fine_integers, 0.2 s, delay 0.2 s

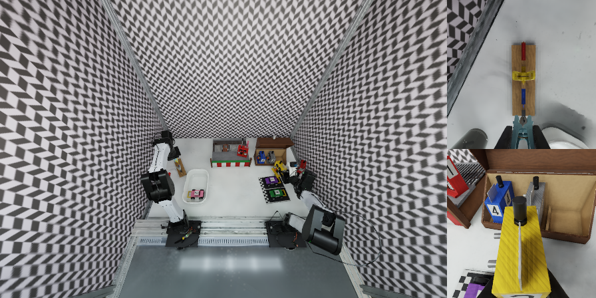R 319 -343 120, 85 26 -45, 25 -96 -9, 34. L 401 416 176, 29 16 -94, 47 -88 0, 18. Camera -112 59 896, 63 1 -77, 0 -100 -1
31949,-34322,12043,-24975,-2544,-15188,3393,40053,41637,17636,-29242,-7325,-5043,1818

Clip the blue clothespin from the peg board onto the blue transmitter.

33981,-38477,12769,-25230,-1058,-17700,4,40145,41713,17832,-29218,-7384,-5162,1267
